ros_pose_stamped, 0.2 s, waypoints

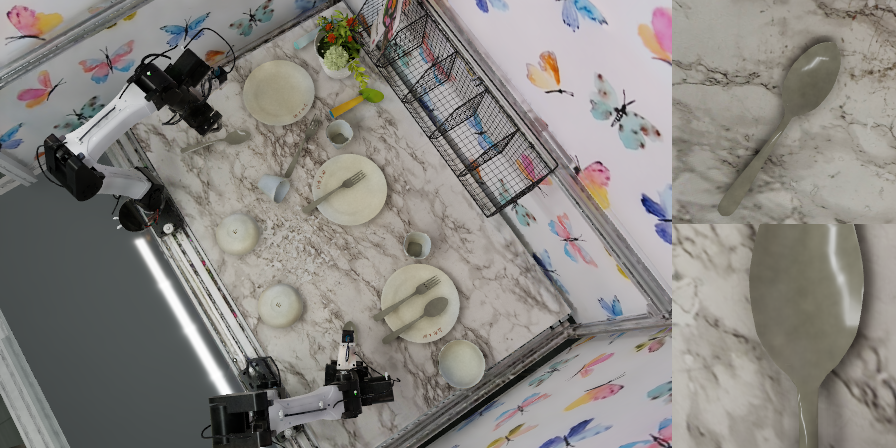R 203 -336 37, 18 29 -94, 82 -57 -2, 31. L 238 362 190, 23 4 -97, 21 -98 1, 89. Camera 197 -303 1445, 13 20 -97, 84 -54 0
right_pose: {position: {x: 0.2027, y: -0.3365, z: 0.0366}, orientation: {x: -0.875, y: -0.453, z: -0.149, w: 0.089}}
right_gripper: {position: 0.0310}
left_pose: {position: {x: 0.2380, y: 0.3625, z: 0.1896}, orientation: {x: -0.987, y: -0.107, z: -0.119, w: 0.009}}
left_gripper: {position: 0.0893}

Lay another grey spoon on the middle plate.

right_pose: {position: {x: 0.2121, y: -0.3359, z: 0.0170}, orientation: {x: -0.874, y: -0.453, z: -0.152, w: 0.082}}
right_gripper: {position: 0.0320}
left_pose: {position: {x: 0.2380, y: 0.3625, z: 0.1896}, orientation: {x: -0.987, y: -0.107, z: -0.119, w: 0.010}}
left_gripper: {position: 0.0905}
